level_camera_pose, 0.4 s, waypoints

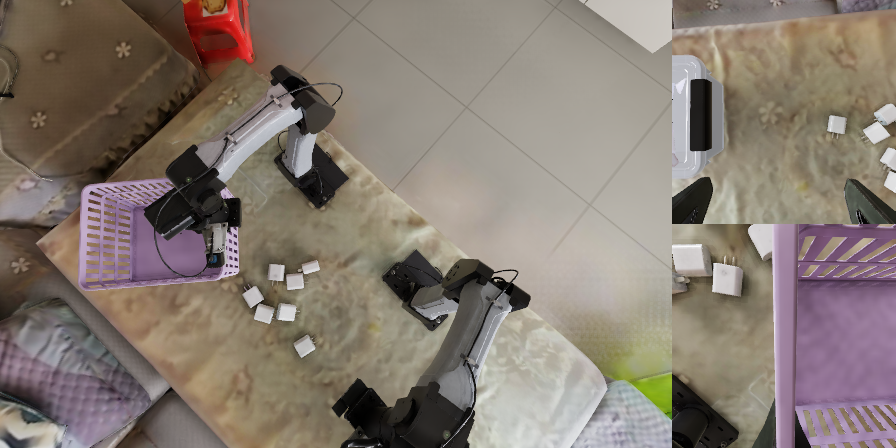R -255 798 115, -4 98 -22, -99 -6 -9, 3. L 39 687 -264, -35 89 -30, -65 0 76, 92. Camera 987, 0 99 15, 100 0 0
R436700279496598478401494491003 L510672184465589470435500576092

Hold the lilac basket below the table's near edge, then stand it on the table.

R472692270493597475406486469000
